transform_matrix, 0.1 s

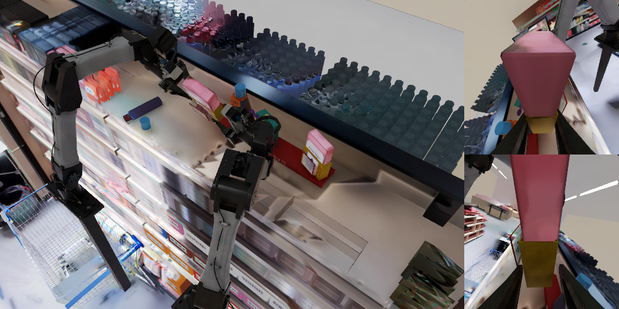R 426 30 256, 0 99 13, 90 -6 44, 55. L 403 123 304, 13 -92 -38, -90 5 -43, 36. Camera -190 -532 1023, 50 42 -75, 64 -77 0
right matrix: -0.443 0.896 0.003 0.426 -0.117 -0.062 0.991 0.030 0.889 0.439 0.132 0.256; gripper: 0.055
left matrix: -0.419 -0.899 0.127 0.403 -0.394 0.054 -0.917 0.123 0.818 -0.435 -0.377 0.304; gripper: 0.036

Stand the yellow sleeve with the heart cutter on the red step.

right matrix: -0.443 0.896 -0.010 0.423 -0.118 -0.047 0.992 0.030 0.888 0.441 0.127 0.255
left matrix: -0.423 -0.898 0.122 0.400 -0.370 0.048 -0.928 0.122 0.827 -0.437 -0.353 0.310; gripper: 0.000
